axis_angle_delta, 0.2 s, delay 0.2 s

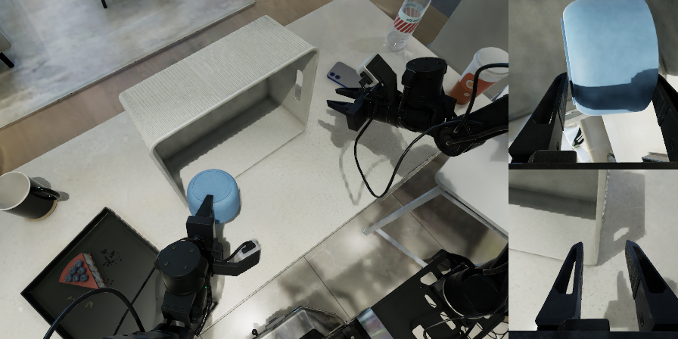R 450 -332 181, 85 27 -46, 31 -95 2, 34. L 384 21 129, 72 -54 -44, -35 27 -90, 64. Camera 193 34 724, 34 -21 -92, -52 -85 0

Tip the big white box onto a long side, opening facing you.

right position: -1.5 -1.8 1.9; rotation: -0.14 0.61 0.78 4.6; gripper: 3.5
left position: 4.8 -4.2 -2.0; rotation: -0.53 -0.80 0.29 1.4; gripper: 5.7
